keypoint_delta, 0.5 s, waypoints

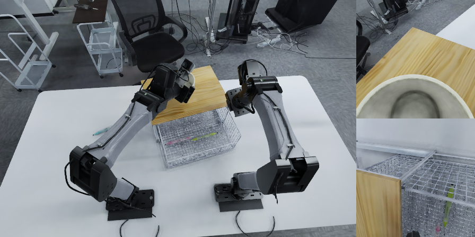R 208 630 436, -11 93 36, 30 37 -88, 0. L 20 560 505, 46 49 74, 79 16 -60, 74. Camera 854, -1 85 52, 100 1 0

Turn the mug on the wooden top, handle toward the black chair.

R500501497516498508516498507 L545496538378546543376575420
